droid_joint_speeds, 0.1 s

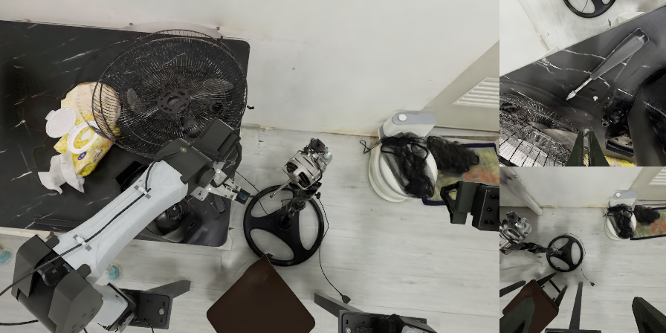R joints -12 77 98 -84 -7 -12, 277 -349 312, 47 3 -88, 3 -100 -2, 92. L joints -32 102 80 -60 -12 82, 323 151 112, 22 10 -97, -90 40 -17, 6. Camera 134 23 820, 30 3 -95, 9 -100 0

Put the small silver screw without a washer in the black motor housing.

[0.00, 0.00, 0.00, 0.00, 0.00, 0.00, 0.00, 0.11, -0.26, -0.08, -0.11, 0.08, -0.59, 0.96]
